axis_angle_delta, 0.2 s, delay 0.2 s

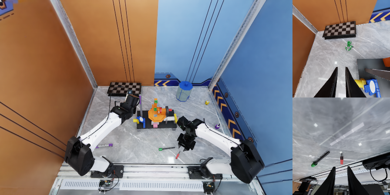R 130 -175 64, -21 15 -97, -57 -82 -1, 27. L 367 190 216, 75 16 -64, 3 -98 -21, 18. Camera -131 52 897, 64 1 -77, 1 -100 -1

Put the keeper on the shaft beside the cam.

right position: 0.1 0.9 -3.0; rotation: 0.57 -0.77 -0.29 2.0; gripper: 3.1
left position: 0.0 0.0 0.0; gripper: 1.7
